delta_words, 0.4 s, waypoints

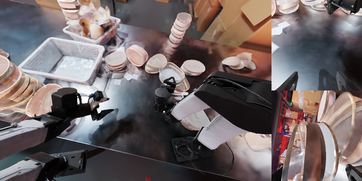R 249 443 298, 52 11 85, 18 96 -23, 95. L -107 454 161, 78 48 39, 45 -1 -89, 66. Camera 530, 6 87 49, 100 -7 0

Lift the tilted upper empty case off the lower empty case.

R left 2 up 2 away 18 tipaway 1 ccw 2 tipleft 1 L right 0 tipaway 0 close 1
